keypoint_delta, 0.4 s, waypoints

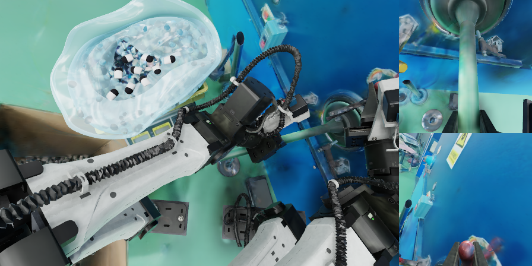R 282 289 169, 12 -1 99, 84 -53 -11, 13. L 170 447 130, 80 61 4, 25 -26 -93, 21. Camera 1071, -3 95 32, 100 4 0

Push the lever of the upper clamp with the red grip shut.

R507507504519520495502550497 L503501502494506515505496477
